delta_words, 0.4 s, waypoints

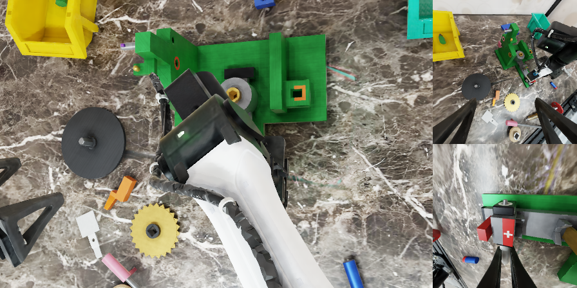R -142 654 -17, -2 97 -25, 0 25 97, 14. L -394 486 -4, 49 71 51, 85 -28 -44, 94. Camera 692, -31 95 8, 95 32 0

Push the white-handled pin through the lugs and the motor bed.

R left 5 away 1 tipaway 1 tipleft 1 open 22 L right 0
